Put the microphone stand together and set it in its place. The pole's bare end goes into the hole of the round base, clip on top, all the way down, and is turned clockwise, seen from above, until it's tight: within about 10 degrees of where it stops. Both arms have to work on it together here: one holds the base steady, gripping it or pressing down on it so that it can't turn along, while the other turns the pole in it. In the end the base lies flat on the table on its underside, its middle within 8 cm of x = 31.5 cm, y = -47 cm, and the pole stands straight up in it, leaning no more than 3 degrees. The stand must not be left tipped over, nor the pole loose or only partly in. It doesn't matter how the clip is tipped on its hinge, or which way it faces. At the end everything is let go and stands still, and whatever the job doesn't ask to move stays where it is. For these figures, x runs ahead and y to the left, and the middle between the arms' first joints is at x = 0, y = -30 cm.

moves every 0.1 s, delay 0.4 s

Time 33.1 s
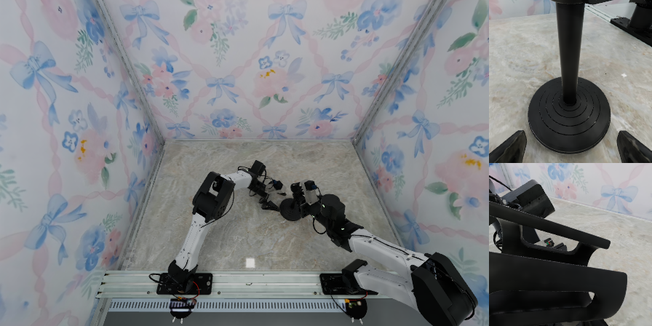C551 R555686363455536581588501548026 L546710364584539463461497408085

R499491502503500502500
R500486490503500502534
R501481479504500502534
R503474474500498496526
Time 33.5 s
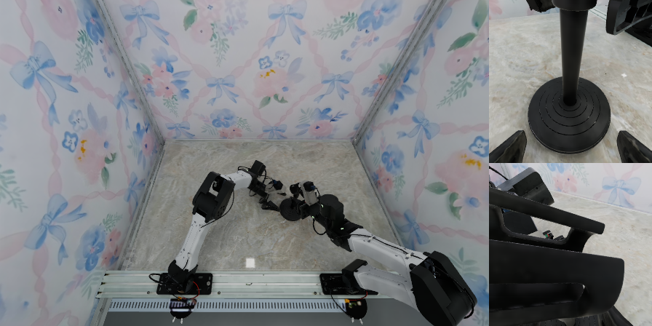C551 R555688362456540580588501548050 L546710364584539463461497408085

R506476474494496489509
R510482483487494483505 L502501500500500499500
R510485487485492480500 L504501499500499498500
R510492488482489479500 L506502498499499497500
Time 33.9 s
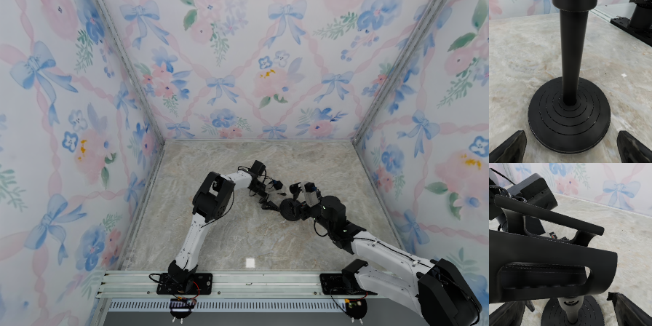C551 R555684359454538580587500549086 L546710364584539463461497408085

R510498488479488480500 L508503496498499496500
R508498488479485482500 L509504493497499495500
R506495487479484484500 L511504491496500495500
R504493487481481485500 L511504490496500495500
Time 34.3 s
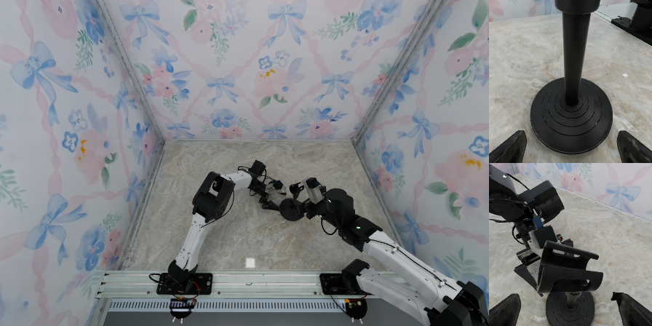C551 R557674355457552574584492554092 L547710365585538464461499408085

R502491486482480486500 L512503492496500494500
R501492486484478486500 L511506491496501495500
R500492486486477487500 L511506492496501495500
R499493487488476487500 L509508492496501496500
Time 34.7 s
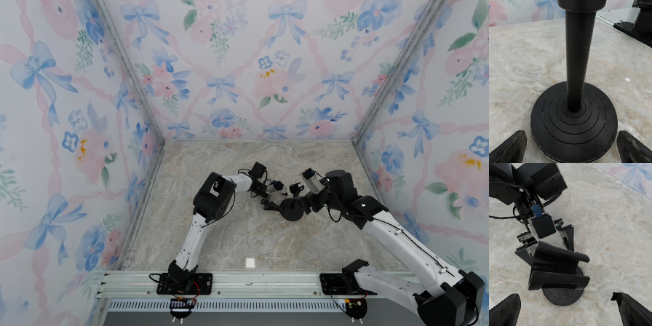C551 R559671356461573556575490565092 L550710364587534464462499407085

R499494487489475487500 L507513492495501497500
R498494488491474488500 L504521492495501499500
R497494489493474488500 L502528493495501500500
R497495489494474489500 L498539492494499504500
